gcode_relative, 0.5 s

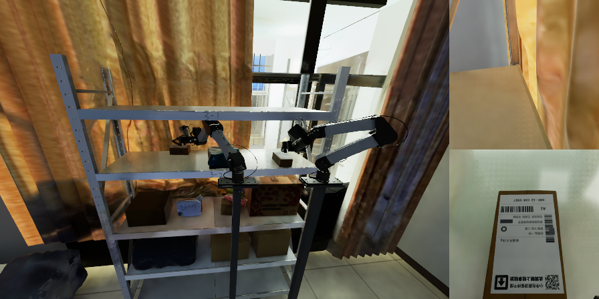R 198 -120 125, 81 6 -58, 6 -100 -2, 91. L 490 667 109, 12 99 -4, 99 -12 -3, 92. Camera -731 337 449, 94 -4 -33, -4 -100 1

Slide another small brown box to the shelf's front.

T1 G91 G1 X0.0 Y0.0 Z0.0 A0.0 B0.0 C0.0 S92.2
T2 G91 G1 X-6.2 Y-19.6 Z-13.9 A-1.7 B0.5 C1.9 S92.2
